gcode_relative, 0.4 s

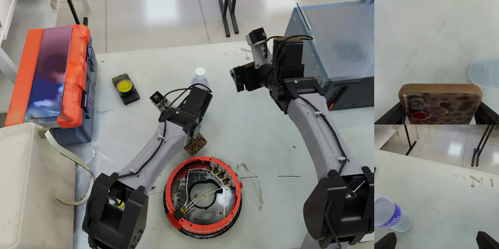R 549 -181 244, 78 25 -58, 30 -95 -1, 91. L 462 33 112, 54 15 -83, 57 -79 23, 74. Camera 30 23 877, 49 -2 -87, -9 -100 -2

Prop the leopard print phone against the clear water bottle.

T1 G91 G1 X0.0 Y0.0 Z0.0 A0.0 B0.0 C0.0 S91.9
T2 G91 G1 X-0.8 Y-28.9 Z2.5 A9.2 B-4.0 C-10.9 S32.9
